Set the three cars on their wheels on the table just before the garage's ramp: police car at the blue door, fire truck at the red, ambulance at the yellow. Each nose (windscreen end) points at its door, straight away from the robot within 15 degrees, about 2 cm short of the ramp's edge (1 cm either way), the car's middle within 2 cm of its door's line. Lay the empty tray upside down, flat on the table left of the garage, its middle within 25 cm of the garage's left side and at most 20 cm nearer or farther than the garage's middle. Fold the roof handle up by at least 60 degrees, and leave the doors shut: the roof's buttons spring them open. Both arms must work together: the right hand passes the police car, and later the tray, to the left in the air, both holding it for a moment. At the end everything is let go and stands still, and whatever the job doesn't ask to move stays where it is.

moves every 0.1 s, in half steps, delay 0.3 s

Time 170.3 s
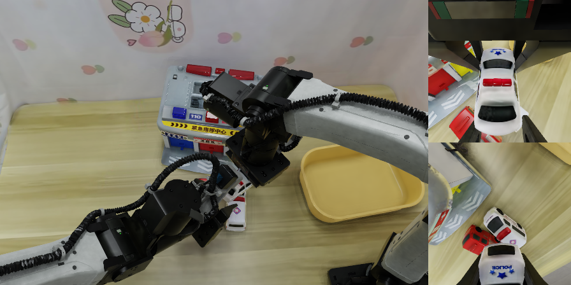C562 R515659318496600496562500421038 L502659309563556554563504422033

L511478506505502493469
R496500499 L511478506505502493490
R496500499 L511478506505502493490
R496500499 L511478506505502493490
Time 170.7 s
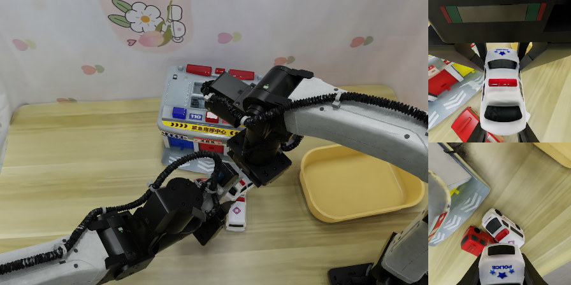C562 R515659319496600496562499421038 L503659310563557553563504422032

R496500499 L511478506505502493490
R496500499 L511480506505502493490
R496500499 L511480506505502493490
L511480506505502493490
R496502499 L509480505505502493490
R496502499 L510480503503500492490
R496502499 L510482503503500492490
R496502499 L510482503503500492490
R496502499 L510482503503500492490
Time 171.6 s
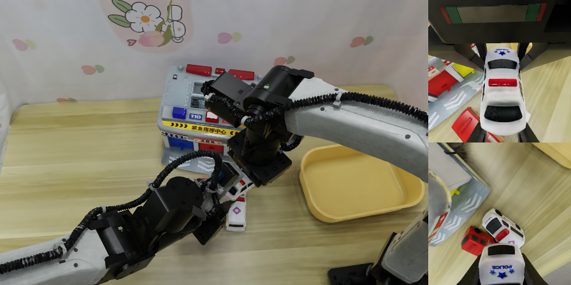C562 R515659319496600496561500421038 L503659310563557553563504422032

R496502499 L510482503503500492490
R496502499 L510482503503500492490
R496502499 L510484503503500492490
R496502499 L508484503503500494490
R496502499 L508484503503500494490
R496502499 L508484503503500494490
R494504499 L507484505503500494490
R494504499 L505486505503500494490
R494504499 L505486505503500494490
R494504499 L508486503503500494490
R494504499 L508486503503500494490
R494504499 L506486503503500494490
R492506499 L505488505503498494490
R492506499 L505488505503498494490
R492506499 L505488505503498494490
R492506501 L505488505503498494490
R492506499 L505488505503498494490
R492506499 L505488505503498494523
R492506501 L503488506503498494523
R492506499 L503488506503498494519
R498506500 L472558484492500517500
R496506497 L461594476484500528500
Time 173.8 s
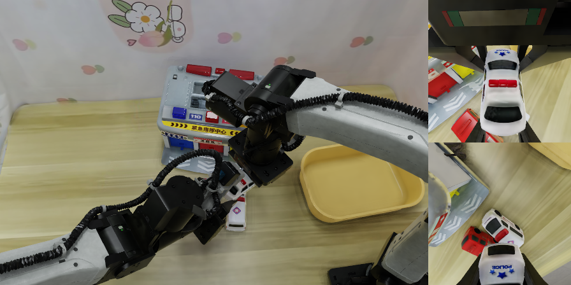C562 R515658318496600497561500421038 L508649313568546556563501422054

R496506497 L461594476484500528500
R498504498 L465588479484500530500
R502504500 L472578484486500528500
R506504501 L477562489486500524500
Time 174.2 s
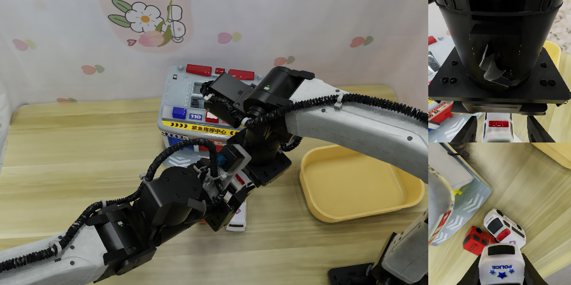C562 R515658319495600498561501421038 L509645313571541557563500422054

R506502501 L481560491488500525500
R506500501 L481560491488500525500
R506500501 L481558489488500525500
R506498501 L481560491488500525500
